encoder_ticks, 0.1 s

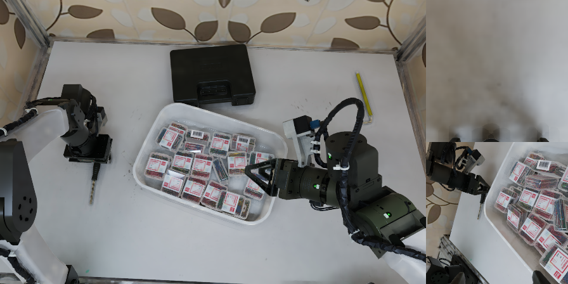R joints 28 61 50 -25 -31 38, 244 -80 235, 37 78 -50, 29 -61 -74, 48. L joints 3 111 70 -49 4 5, 341 318 15, 1 -5 -100, -3 -100 5, 51. Camera 20 3 827, 43 1 -90, 5 -100 1
2369,2742,2612,1768,1699,2477,48,2082,3310,2846,1496,2088,2107,51

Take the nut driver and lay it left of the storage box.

2370,2743,2610,1769,1702,2476,48,2092,3273,2898,1409,2075,2106,52
